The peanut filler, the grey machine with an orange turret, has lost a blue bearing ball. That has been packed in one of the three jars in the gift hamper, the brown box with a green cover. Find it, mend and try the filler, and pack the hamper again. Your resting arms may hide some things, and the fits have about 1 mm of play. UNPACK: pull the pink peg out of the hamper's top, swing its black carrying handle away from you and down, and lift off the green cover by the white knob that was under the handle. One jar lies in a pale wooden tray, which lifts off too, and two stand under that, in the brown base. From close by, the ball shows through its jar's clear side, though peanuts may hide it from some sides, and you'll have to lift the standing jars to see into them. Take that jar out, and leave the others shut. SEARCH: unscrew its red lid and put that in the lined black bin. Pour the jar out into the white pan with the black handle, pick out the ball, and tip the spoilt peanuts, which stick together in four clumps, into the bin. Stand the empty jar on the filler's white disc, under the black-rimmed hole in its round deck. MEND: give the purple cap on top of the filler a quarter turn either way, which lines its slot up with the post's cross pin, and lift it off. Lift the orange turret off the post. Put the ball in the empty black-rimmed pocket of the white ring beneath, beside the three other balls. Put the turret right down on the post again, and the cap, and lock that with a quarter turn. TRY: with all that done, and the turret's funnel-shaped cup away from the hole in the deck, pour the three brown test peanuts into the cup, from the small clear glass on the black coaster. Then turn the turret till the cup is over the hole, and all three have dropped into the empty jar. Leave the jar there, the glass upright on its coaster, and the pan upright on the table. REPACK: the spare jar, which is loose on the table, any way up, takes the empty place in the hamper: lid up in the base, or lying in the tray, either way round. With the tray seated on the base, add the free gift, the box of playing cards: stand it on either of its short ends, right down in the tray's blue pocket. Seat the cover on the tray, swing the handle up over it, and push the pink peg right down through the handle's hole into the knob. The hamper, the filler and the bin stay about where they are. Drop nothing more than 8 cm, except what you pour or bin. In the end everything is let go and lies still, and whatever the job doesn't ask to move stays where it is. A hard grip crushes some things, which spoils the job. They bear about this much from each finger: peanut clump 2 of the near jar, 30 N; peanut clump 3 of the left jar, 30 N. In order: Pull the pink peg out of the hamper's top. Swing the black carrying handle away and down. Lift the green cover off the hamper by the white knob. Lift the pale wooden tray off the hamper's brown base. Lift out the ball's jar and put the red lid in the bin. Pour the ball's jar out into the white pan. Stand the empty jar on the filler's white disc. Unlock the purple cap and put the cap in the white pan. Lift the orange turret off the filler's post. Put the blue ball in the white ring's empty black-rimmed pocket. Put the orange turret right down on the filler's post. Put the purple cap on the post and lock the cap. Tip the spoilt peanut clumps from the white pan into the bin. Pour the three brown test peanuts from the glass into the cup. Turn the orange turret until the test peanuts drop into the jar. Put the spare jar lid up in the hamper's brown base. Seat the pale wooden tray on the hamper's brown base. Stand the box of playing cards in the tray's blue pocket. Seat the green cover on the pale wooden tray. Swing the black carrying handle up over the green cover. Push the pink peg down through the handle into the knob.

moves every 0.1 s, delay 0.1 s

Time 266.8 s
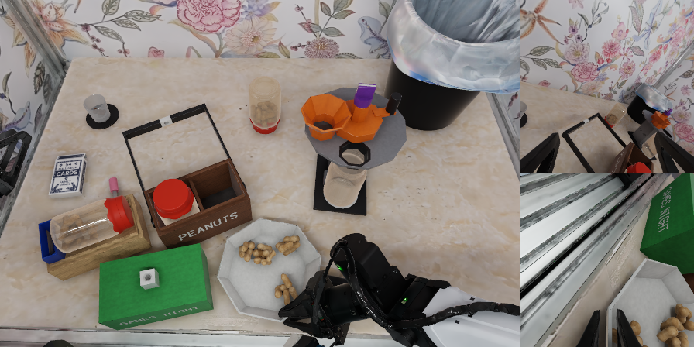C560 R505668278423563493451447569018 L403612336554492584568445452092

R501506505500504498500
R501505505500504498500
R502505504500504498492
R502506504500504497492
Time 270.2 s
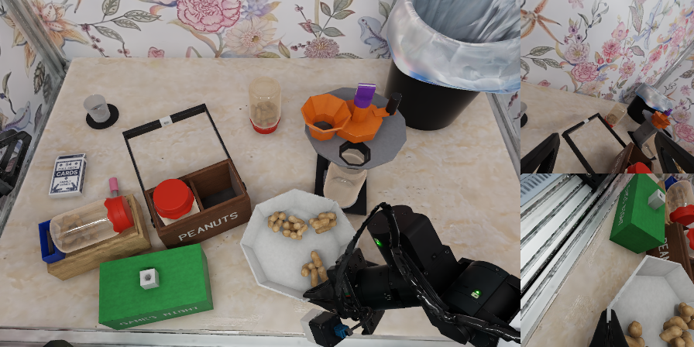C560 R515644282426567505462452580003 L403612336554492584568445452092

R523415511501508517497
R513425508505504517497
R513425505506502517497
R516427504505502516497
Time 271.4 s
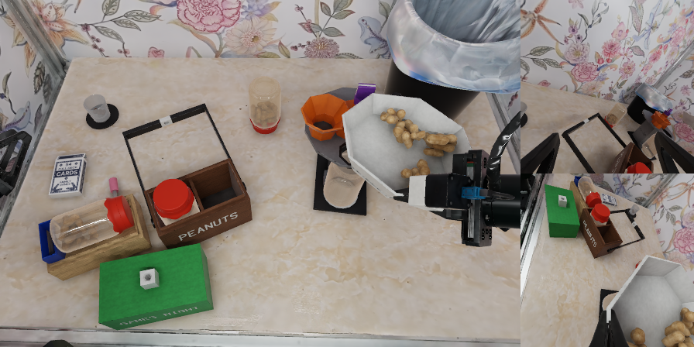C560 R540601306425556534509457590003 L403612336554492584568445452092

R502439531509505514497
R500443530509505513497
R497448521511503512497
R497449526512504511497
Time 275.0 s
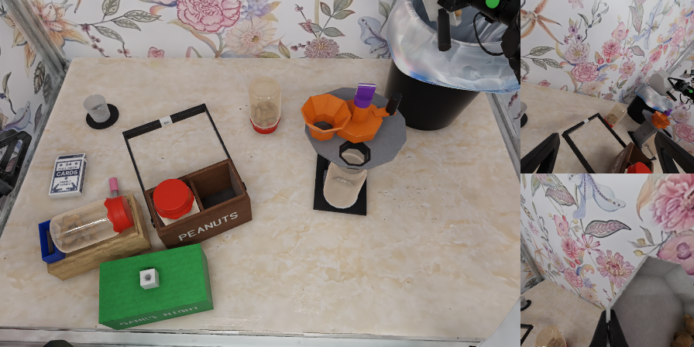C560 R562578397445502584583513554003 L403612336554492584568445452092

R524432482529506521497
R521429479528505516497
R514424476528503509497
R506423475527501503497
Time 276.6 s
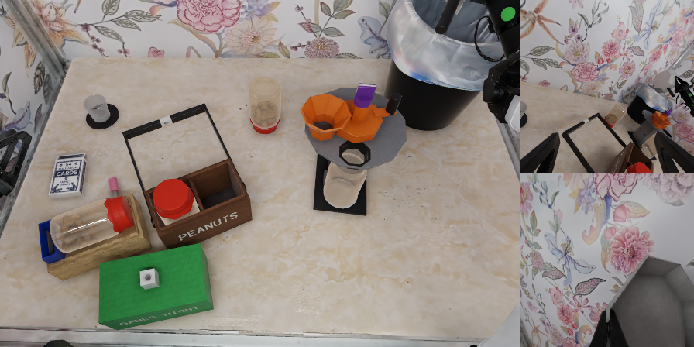C560 R580569395475457587580542543003 L403612336554492584568445452092

R512456469520504509497
R510456470520503507497
R509456470520503507497
R509458470520503507497
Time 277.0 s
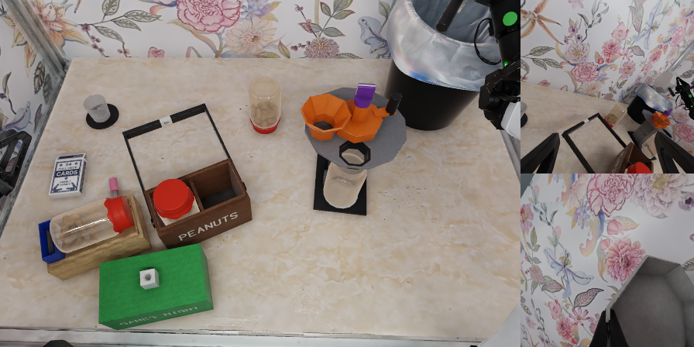C560 R583568393482452586578546542003 L403612336554492584568445452092

R509462471519503507497
R506464474517501504497
R502466476515500502497
R499467477514500500497
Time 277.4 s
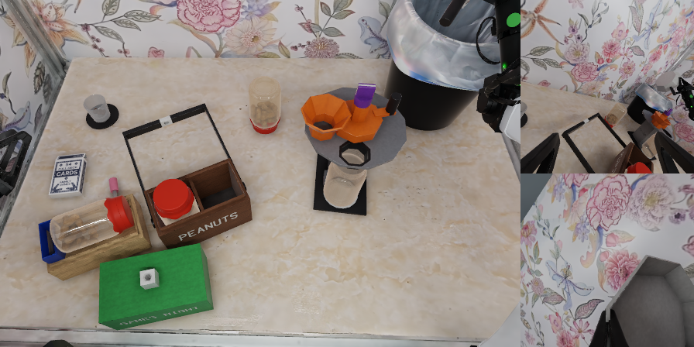C560 R586566391488446583577548542003 L403612336554492584568445452092

R499469478513500500497
R499470479513500500497
R498470479512499499497
R498471480512499499497
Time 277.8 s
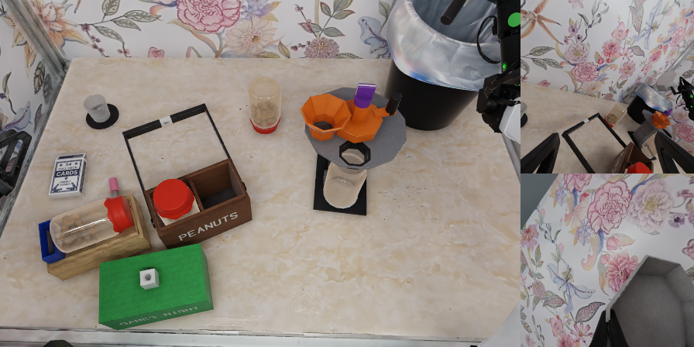C560 R586565391489444582576548543003 L403612336554492584568445452092

R498474482510499499497
R498478485508499499497
R498482489506500499497
R499487492504500499497
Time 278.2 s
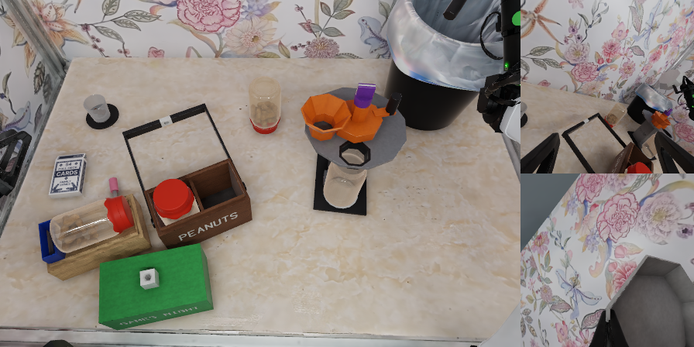C560 R586561387488438578576545547003 L403612336554492584568445452092

R500493497
R500499501
R500502503
R500502503
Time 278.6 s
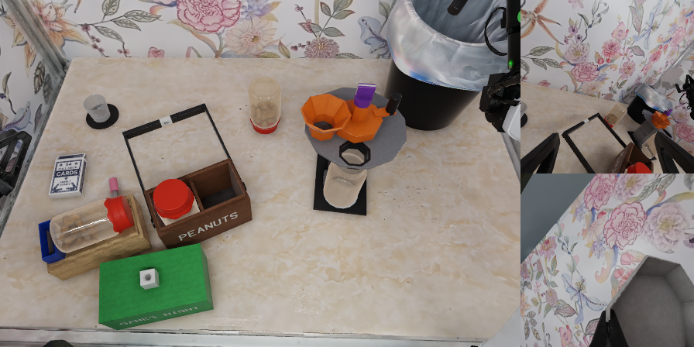C560 R585558385488436576577542548003 L403612336554492584568445452092

R500502503
R500502503
R500502503
R500502503
R500501502
R500501502
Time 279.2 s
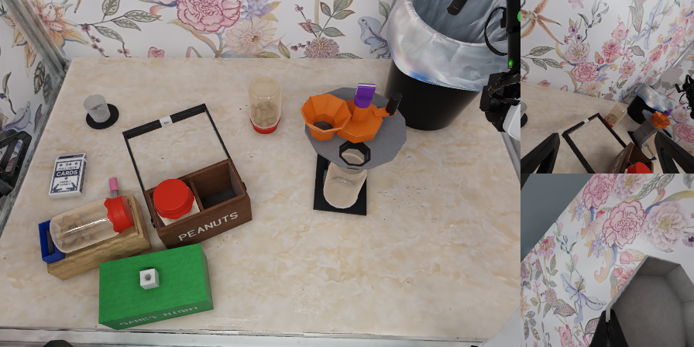C560 R585558386488436576576543548003 L403612336554492584568445452092

R500502501
R500502501
R500503501
R500503501
R495501496499500497497
R490498491498499495497
R480497480498499490497
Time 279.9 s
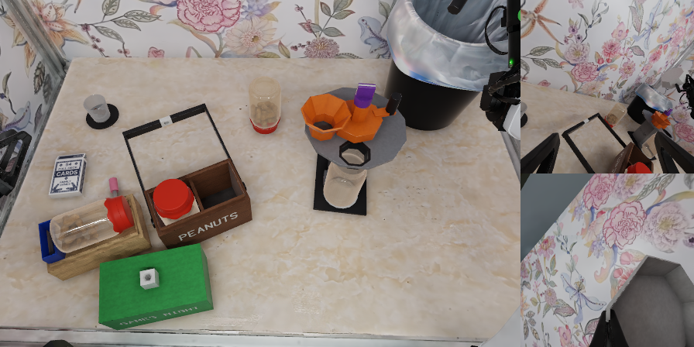C560 R585558386488436576577542548003 L403612336554492584568445452092

R471495469498498486497
R471494468500498485497
R469497466501498483497
R466506466501498482497
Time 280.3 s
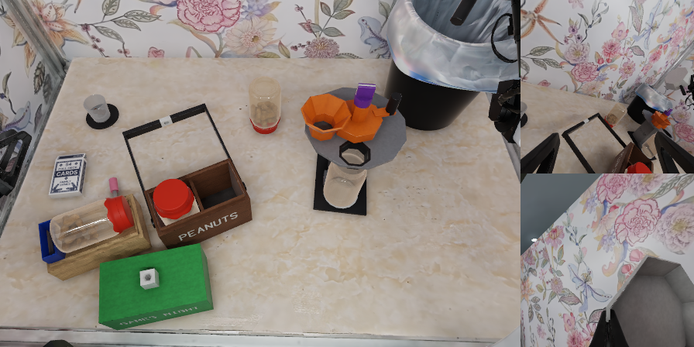C560 R579554376478439576582531548003 L403612336554492584568445452092

R467515470499498482497
R467518469500497481497
R468518467501496480497
R470519467501496481497
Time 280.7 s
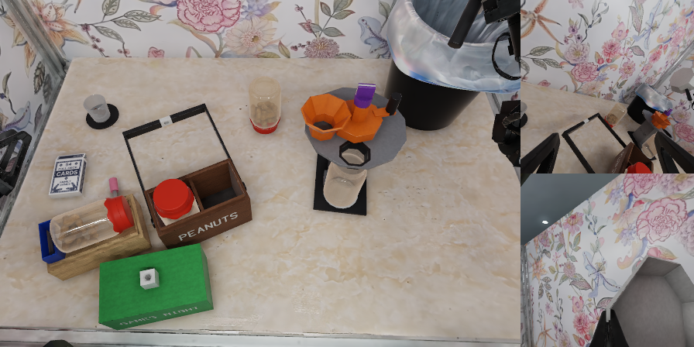C560 R572556367468443576585518550003 L403612336554492584568445452092

R469519465502495481497
R469521464502495481497
R470523465502495482497
R470526465502495482497
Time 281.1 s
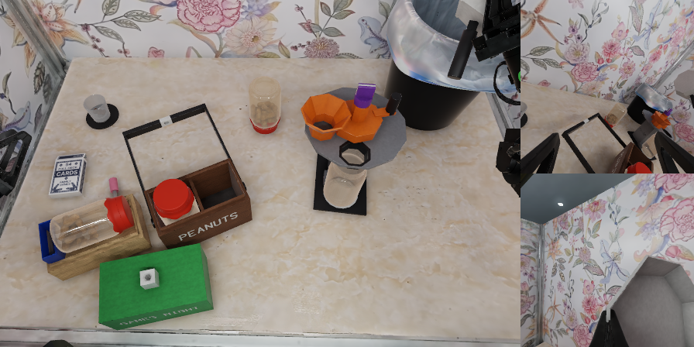C560 R564559356455448573584501554003 L403612336554492584568445452092

R470528466501494482497
R471530467500494482497
R472532467500494482497
R472534468500494482497
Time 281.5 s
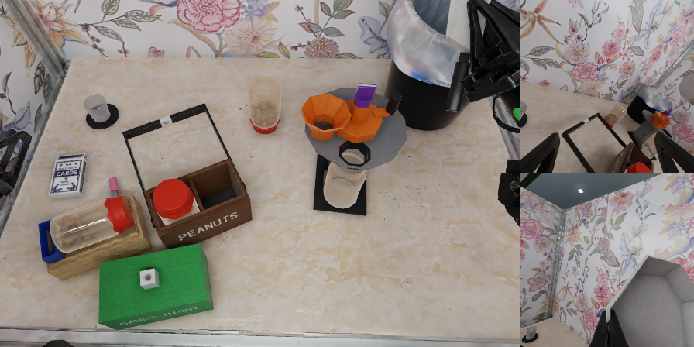C560 R556564344442455568580485558003 L403612336554492584568445452092

R472536468500494482497
R479531480498496487497
R480533481498496487497
R480536481497495487497
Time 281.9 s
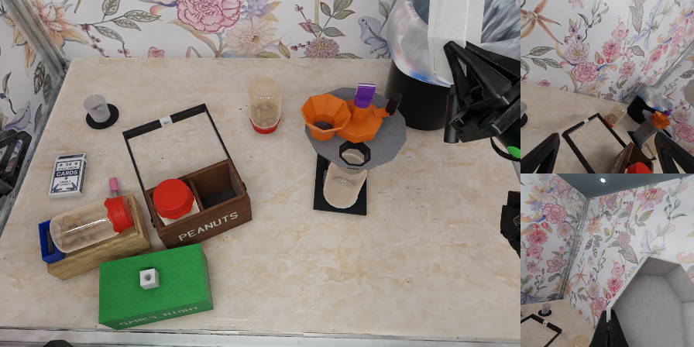C560 R549569333431463563573470562003 L403612336554492584568445452092

R477542476497494485497
R481535482496495489497
R481535481497495488497
R480539481496495488497
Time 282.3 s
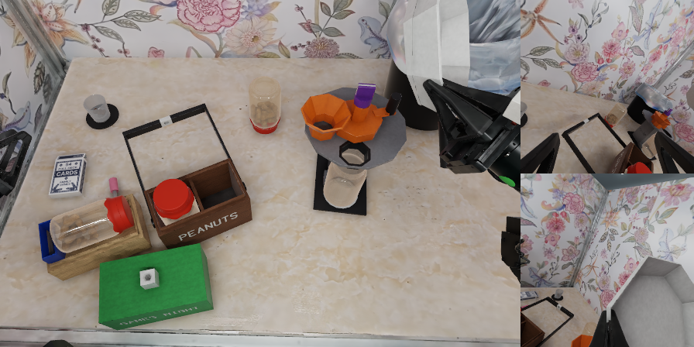C560 R543575324424471558565460565003 L403612336554492584568445452092

R477545477496494486497
R481539483495495489497
R482541484495495488497
R481544484495494487497
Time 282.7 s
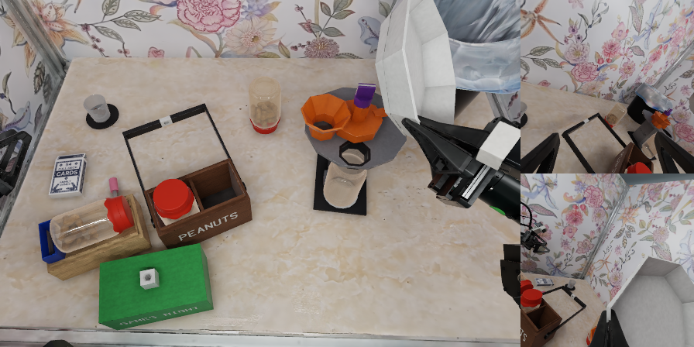C560 R537581316418479553555452568003 L403612336554492584568445452092

R478550479494493485497
R482543485494494488497
R483545485494494487497
R482548485494493486497
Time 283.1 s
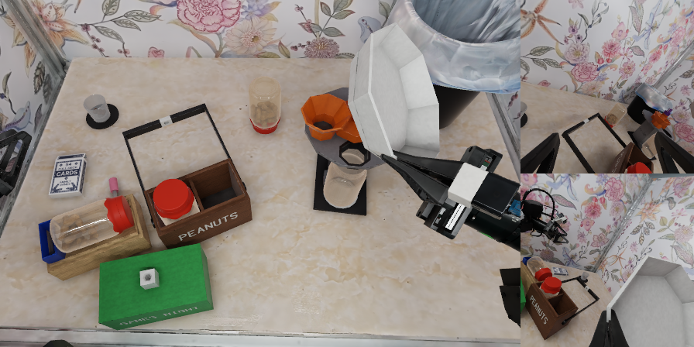C560 R532588308412489547545446572003 L403612336554492584568445452092

R479553481493492484497
R478555478493490483497
R478557478493490482497
R481555481494492482497
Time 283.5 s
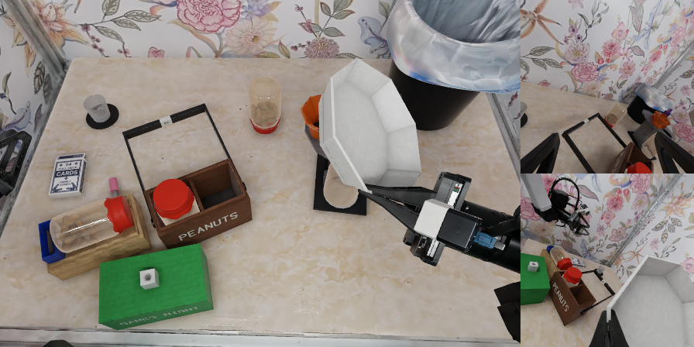C560 R526597301407501538530443576003 L403612336554492584568445452092

R481555481495492481497
R482555481496491481497
R484550483497492482497
R484550483498491482497
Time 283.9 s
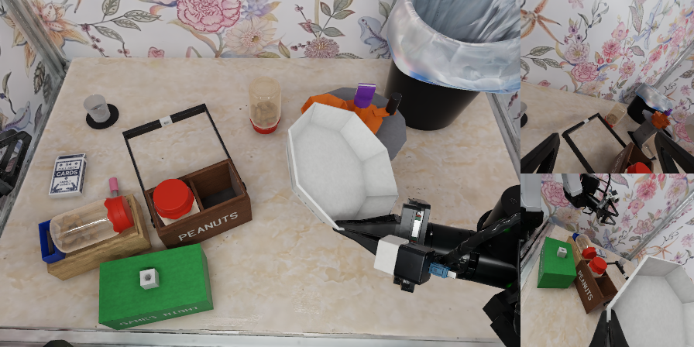C560 R519608294406517528513442580003 L403612336554492584568445452092

R483551482499490481497
R485547483499491483497
R486549483499490482497
R486550484500490482497
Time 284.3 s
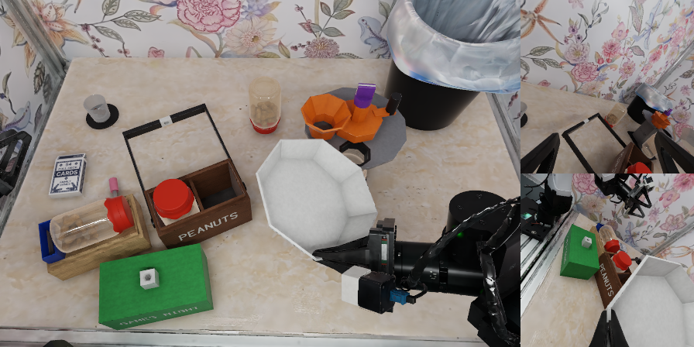C560 R513621288408534517494443582003 L403612336554492584568445452092

R488547484501490483497
R488549484501489484497
R489551484502489484497
R490551484501489484497
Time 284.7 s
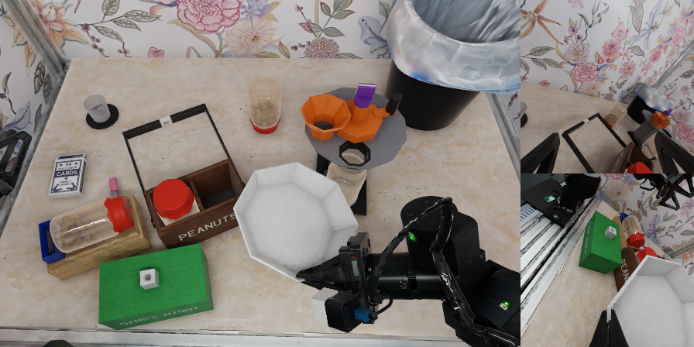C560 R509630285412546509479443580003 L403612336554492584568445452092

R491555484502489484497
R492556485502489485497
R495547488502492488497
R497542490502493491497
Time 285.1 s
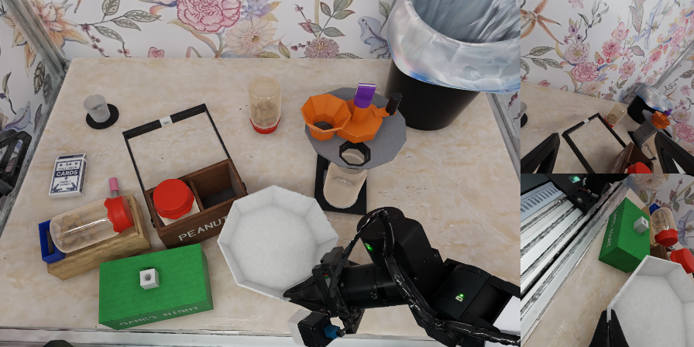C560 R505646280420560500461448576003 L403612336554492584568445452092

R497537492503494494497
R497537493503494495497
R499538492502495496497
R501535493501496497497
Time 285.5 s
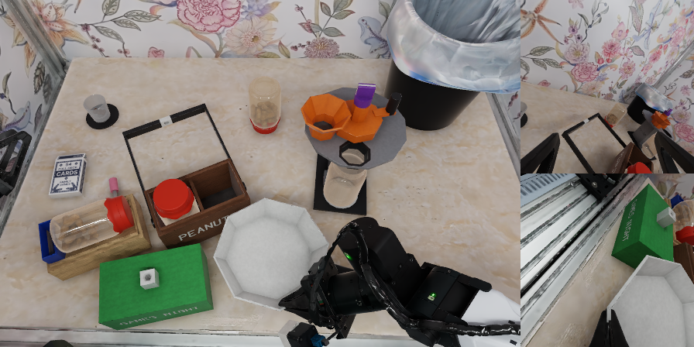C560 R504654280423564499455448573003 L403612336554492584568445452092

R501532493501496498497
R500530494500497499497
R500528493500497499497
R501524492499497499497
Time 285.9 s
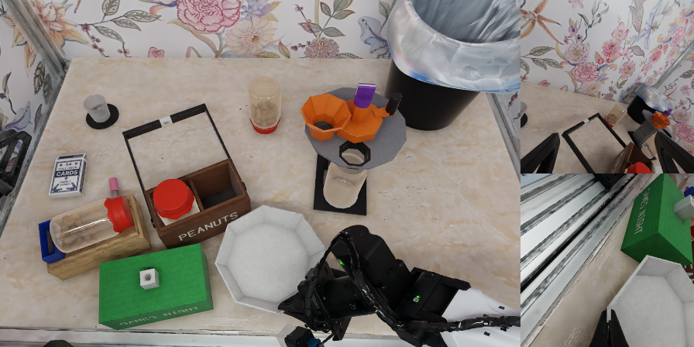C560 R504660280424565499455447572003 L403612336554492584568445452092

R501521492499497499497
R502520492499497499497
R503521491499497499497
R504522489498497498497
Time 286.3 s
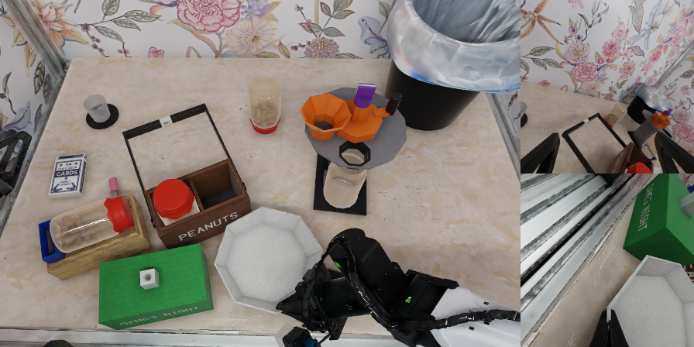C560 R503663281423564500455446571003 L403612336554492584568445452092

R504522489498497498497
R504520489498497498497
R504518489498497498497
R505516489498497498497
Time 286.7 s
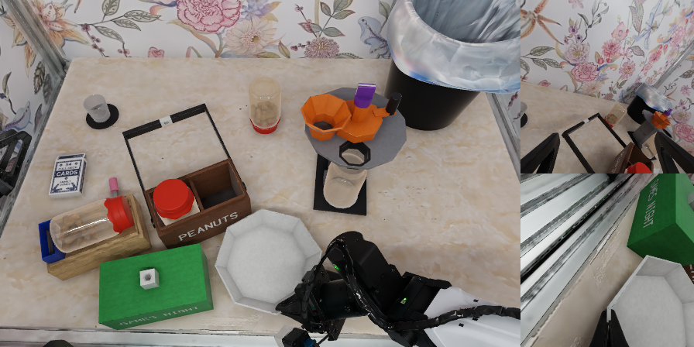C560 R503666281423564500455446571003 L403612336554492584568445452092

R505514489498497498497
R506515488497497497497
R506515488497497497497
R506515487497497497497
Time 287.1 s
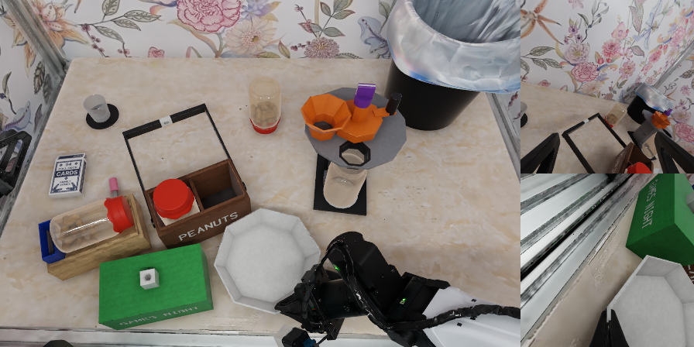C560 R503666281423563500455445571003 L403612336554492584568445452092

R506513488497498497497
R503507492498498499497
R500502497
hold
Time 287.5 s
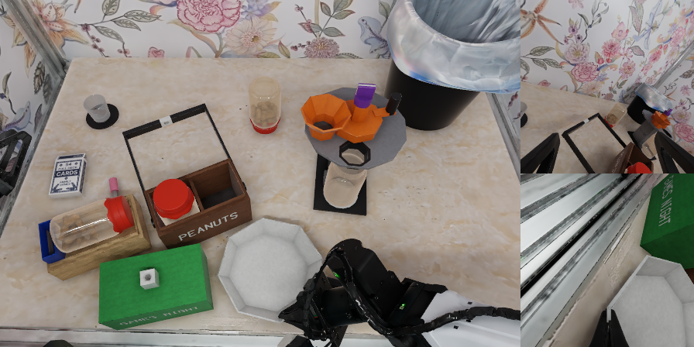C560 R505669279424565498453448571003 L403612336554492584568445452092

hold
hold
hold
hold
hold
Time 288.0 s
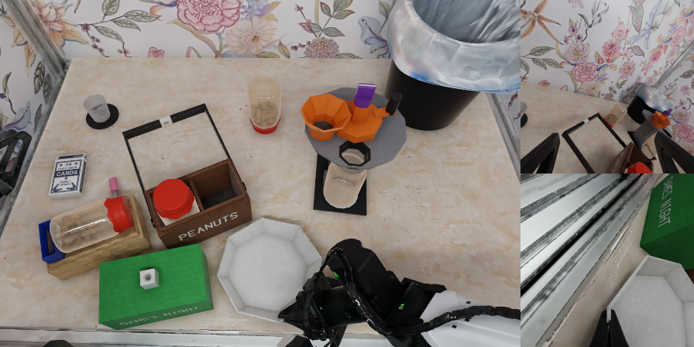C560 R504670279424565497453448571003 L403612336554492584568445452092

hold
hold
hold
hold
R501500500500500499521 L499505506500500502480
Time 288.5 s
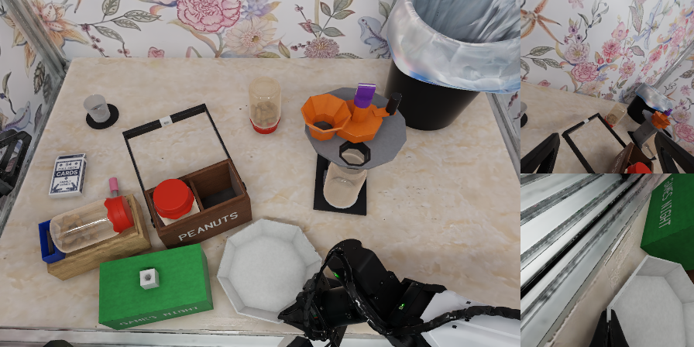C560 R504669278424565497452448571003 L403612336554492584568445452092

R501500500500500499521 L498510512500499503480
R501501500499501499516 L498519523500498506490
R503503499498501497500 L497525533500497509500
R504504499497502497500 L497524535501496511500
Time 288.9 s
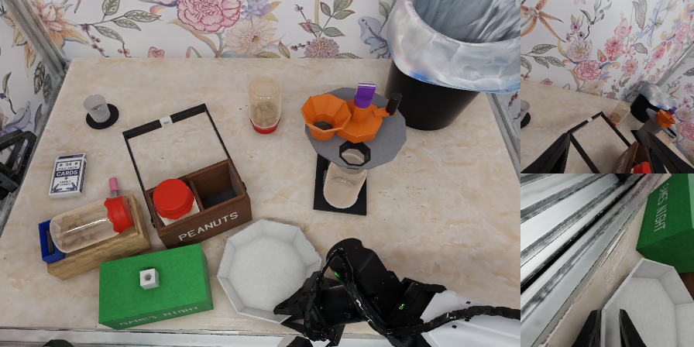C560 R504668279422563497453445569023 L404617341554495584570447452073

R508501499497502497500 L496525536501494513500
R512496500498501497500 L497526536501492514500
R515492500 L498528539501491515500
R513495500 L497521529501492512500
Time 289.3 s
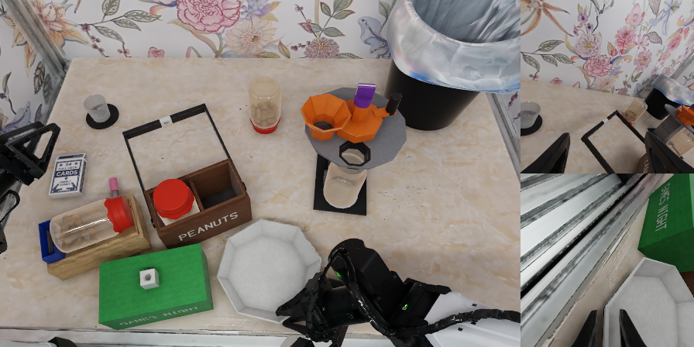C560 R505668278423564497452446569023 L405624350552500586576454454073

R513496499498500498500 L494522529500492513500
R514496499497500498500 L493523530499493515500
R516492500 L492528536499492516500
R512494500 L494524527498494512500
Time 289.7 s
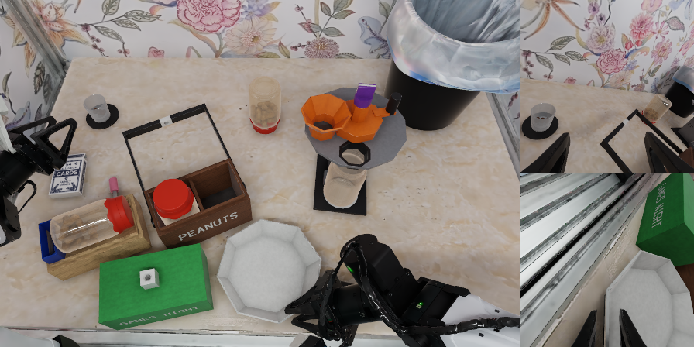C560 R509665279423564498453446570023 L405632359546506589584463459073

R507497498 L491528525498495512500
R504502497498499498500 L487528525498496514500
R503502498 L484532530498496516500
L488526522498497513500
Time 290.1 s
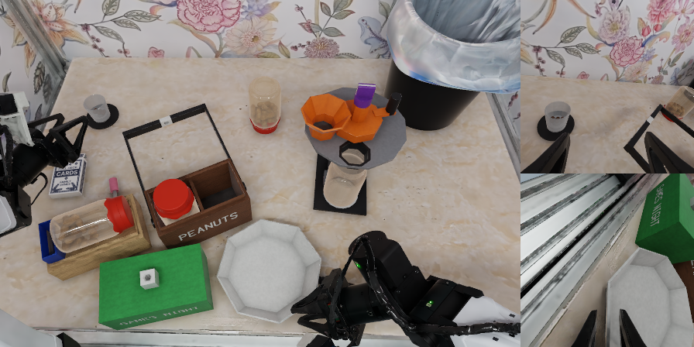C560 R511664278423564497452447570023 L402640367541513590589472464073

L489527521497499513500
L486529522497500513500
L483534526497500514500
R500499502 L487530519497500511500
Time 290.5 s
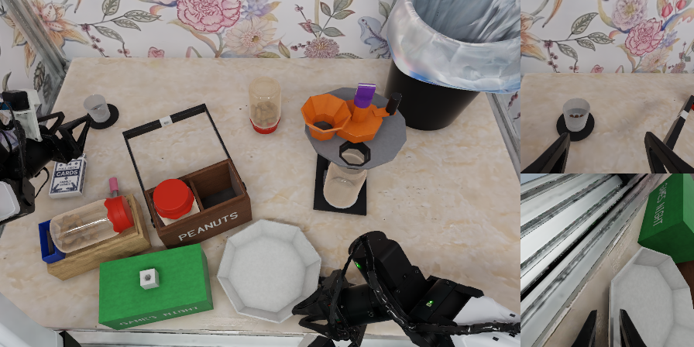C560 R511664278424565496452448570023 L398648374537520591593483466073

L490528517497501510500
L492522517498501509500
L492520519499501509500
L494521515498501508500
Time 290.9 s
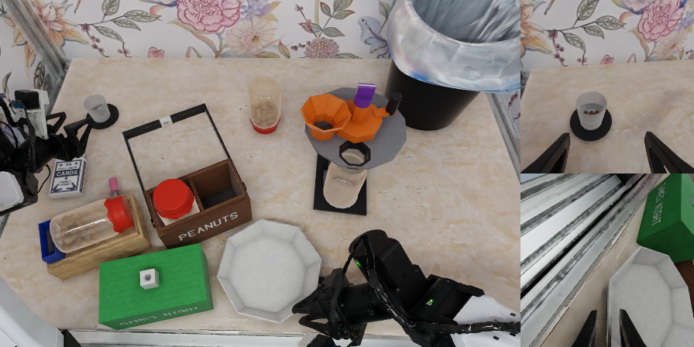C560 R511664278424565496452448570023 L394656381534526590594492467073

L496520512498501506500
L497516510498501505500
L498513509498501504500
L499512509498501503500
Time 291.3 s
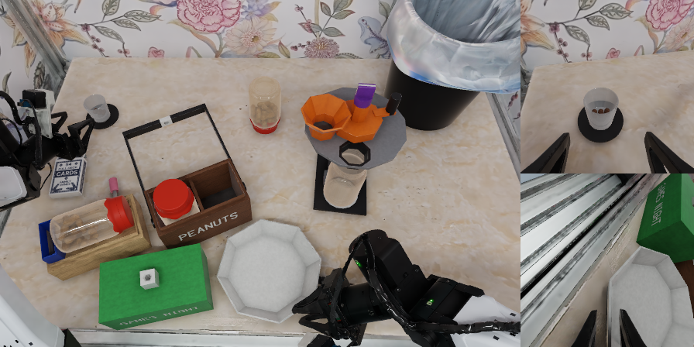C560 R511664278424565496452448570023 L392660383533529590594497467073

L500512510499501503500
L500513509499501503500
L501513509498501503500
L501510507
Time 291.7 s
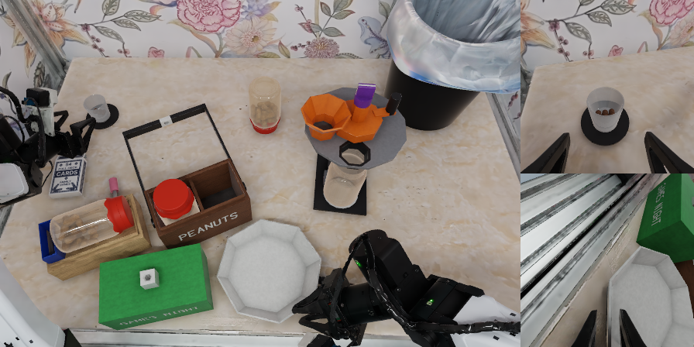C560 R511664278424565496452448570023 L392662385532530590594499467073

L501507505
L501507503
L501508502
L501507503
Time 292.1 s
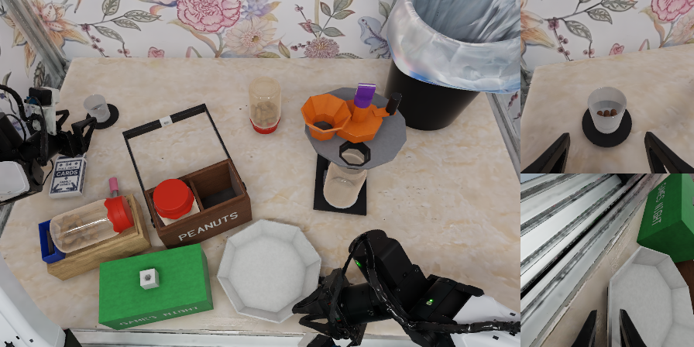C560 R511664278424565496452448570023 L391662386532531590594500466073

L502507503
L502506502
L502503501
hold
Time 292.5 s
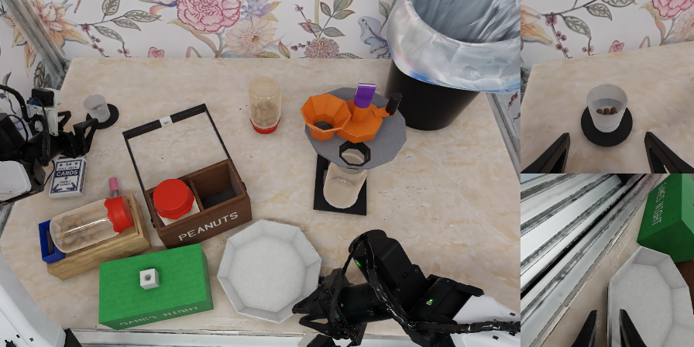C560 R511664278424565496452448570023 L392664387532532589594500466073

hold
hold
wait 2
L501502505
L503503510
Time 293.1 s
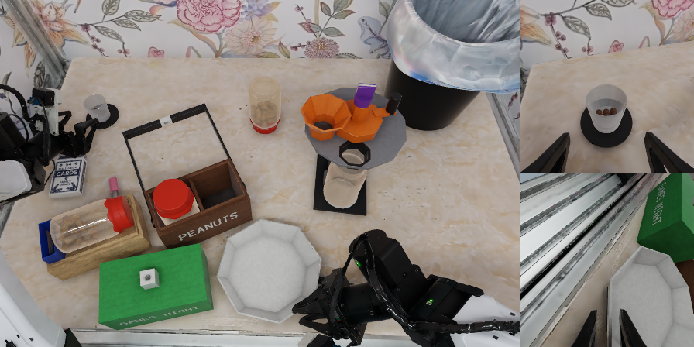C560 R511664278424565496452448570023 L392664387532532589594500466073

L505506517500498499500
L507508520500497499500
L505508520500496499500
L501503514501496499500
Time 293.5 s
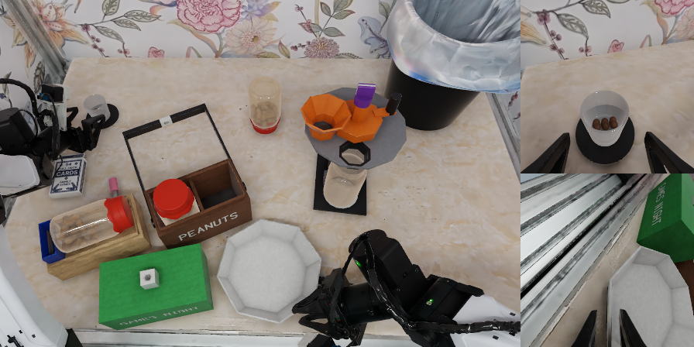C560 R511664278424565496452448570023 L395667393532533589594500466073

L498499512502496499500
L499497511502497499500
L498497512502497499500
L499498511502497499500
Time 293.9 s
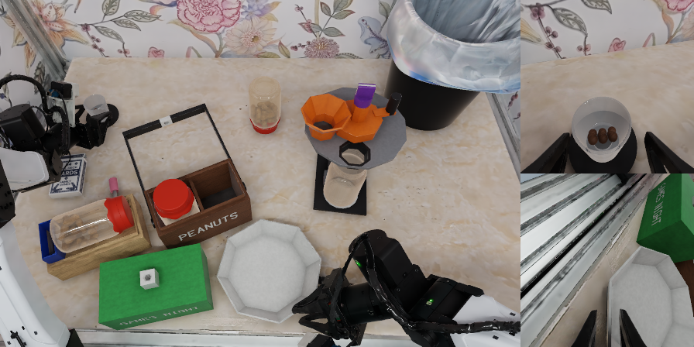C560 R511664278424565496452448570023 L396668396531533589594500467073

L500499510502497499500
L500499507
L500499507
L499498508
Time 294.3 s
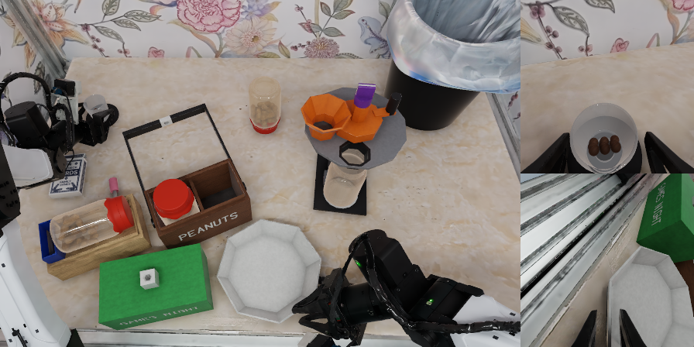C560 R511664278424565496452448570023 L396670398530533590595500469073

L499496507
L498496505
L499495503
L498496502
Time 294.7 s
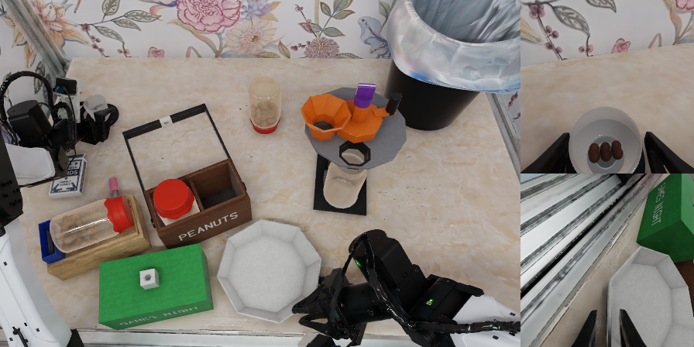C560 R511664278424565496452448570023 L396670399529533590595501469073

L498496502501498499495
L499496502501498499495
L499496502501499499494
L499496501502500500494
L499497501501500500494
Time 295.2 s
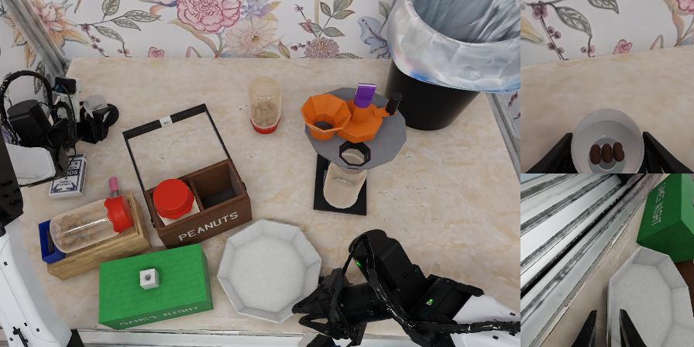C560 R511664278424565496452448570023 L396669400528532590595500470064

L500498500501500500494
L500499500500500500494
L500500500500500500494
L500500499500500500494
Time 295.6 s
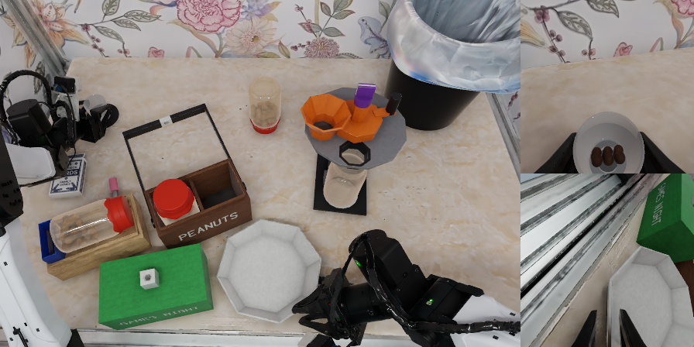C560 R511664278424565496452448570023 L396669400528531591596500470056

L500500499500500500494
L500501499500500500494
L500501499500500500494
L501501499500500500494
